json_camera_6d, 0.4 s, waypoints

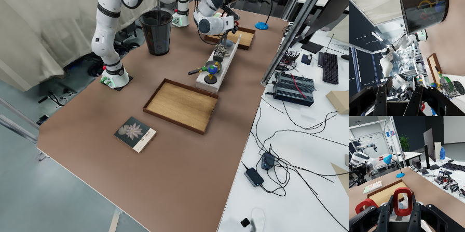R 399 -607 1061, 69 -37 62, 62 75 -24, 40. L 354 -894 1247, -73 58 -36, 20 69 70, 49. Camera 866, -1 -57 -82
{"right": {"position": [0.399, -0.607, 1.061], "rotation": [0.375, -0.554, -0.743, 0.621, 0.746, -0.243], "gripper": 0.040}, "left": {"position": [0.354, -0.894, 1.247], "rotation": [-0.655, -0.438, 0.615, 0.199, 0.686, 0.700], "gripper": 0.049}}

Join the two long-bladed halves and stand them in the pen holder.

{"right": {"position": [0.399, -0.573, 1.109], "rotation": [0.374, -0.557, -0.742, 0.625, 0.742, -0.243], "gripper": 0.001}, "left": {"position": [0.353, -0.894, 1.247], "rotation": [-0.654, -0.439, 0.616, 0.198, 0.686, 0.700], "gripper": 0.050}}
